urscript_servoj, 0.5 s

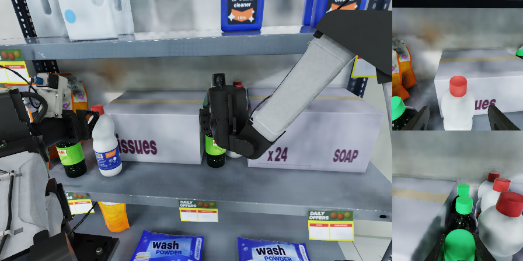R joints 58 110 50 54 47 3, 356 26 179, 98 19 -7, 19 -98 3, 31. L joints 43 6 9 -8 47 3, 220 346 215, 100 -8 -5, -8 -100 0, 70. Camera -250 -13 410, 89 15 -43, 14 -99 -4
servoj([1.0158, 1.9142, 0.8774, 0.9361, 0.8150, 0.0457]) # right
rq_move(168) # right
servoj([0.7544, 0.0977, 0.1528, -0.1386, 0.8282, 0.0597]) # left
rq_move(61) # left

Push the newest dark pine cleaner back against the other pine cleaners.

servoj([1.0547, 1.8549, 0.8456, 0.9065, 0.8373, 0.0571]) # right
rq_move(129) # right
rq_move(60) # left
